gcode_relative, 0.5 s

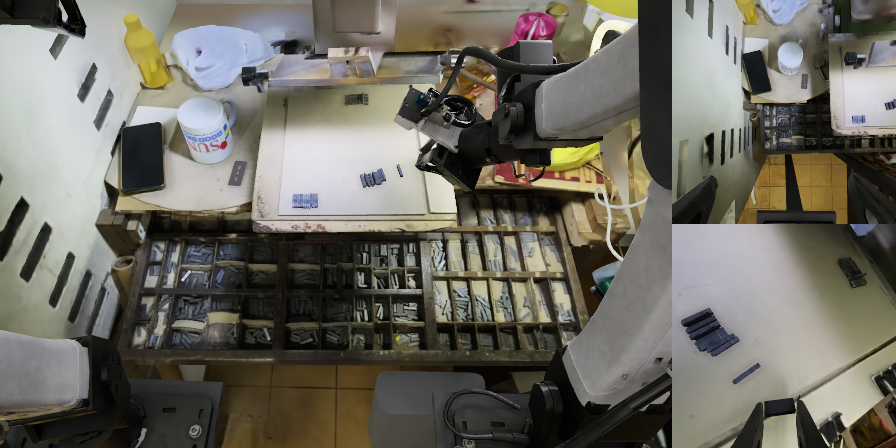R 388 -122 24, 43 55 -72, 90 -37 25, 21. L 271 275 317, 47 0 -88, 1 -100 0, 92. Camera -88 -20 556, 55 4 -83, 4 -100 -2

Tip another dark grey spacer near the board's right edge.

T1 G91 G1 X0.0 Y0.6 Z0.0 A0.1 B-0.1 C0.1 S38.1
